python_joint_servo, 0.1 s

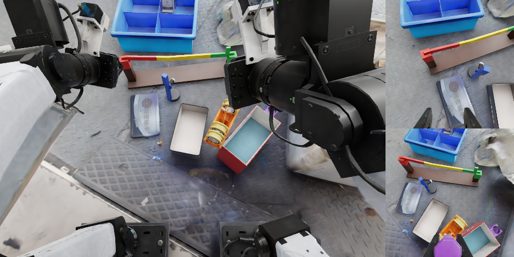R joints 17 60 63 -47 -1 0, 290 -77 360, 68 22 -70, 29 -96 -1, 20. L joints 11 82 57 -25 16 18, 386 195 262, 66 -15 -73, -23 -97 0, 35. Camera 56 4 659, 39 0 -92, -1 -100 0
right.servo_j([0.290, 1.045, 1.095, -0.822, -0.010, -0.001])
right.gripper.move(0.020)
left.servo_j([0.195, 1.438, 1.002, -0.436, 0.287, 0.319])
left.gripper.move(0.035)

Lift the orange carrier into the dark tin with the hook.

right.servo_j([0.369, 1.094, 1.078, -0.731, 0.015, 0.010])
right.gripper.move(0.005)
left.gripper.move(0.036)
